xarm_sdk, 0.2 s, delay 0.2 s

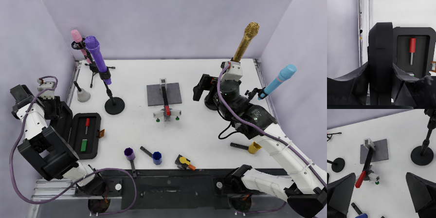R 289 -149 335, 91 16 -37, 4 -95 -31, 92. L 298 508 153, 58 5 -81, 4 -100 -3, 37. Camera -157 12 948, 51 1 -86, -1 -100 -1
right.set_servo_cartesian([289.2, -149.2, 334.5, -140.0, -61.1, -33.7])
right.set_gripper_position(850)
left.set_servo_cartesian([298.2, 508.1, 153.2, -178.2, -35.8, 1.4])
left.set_gripper_position(342)

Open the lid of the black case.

right.set_servo_cartesian([289.3, -149.2, 334.5, -139.9, -61.2, -33.8])
left.set_servo_cartesian([296.3, 498.7, 150.2, -181.2, -34.6, 1.0])
left.set_gripper_position(0)
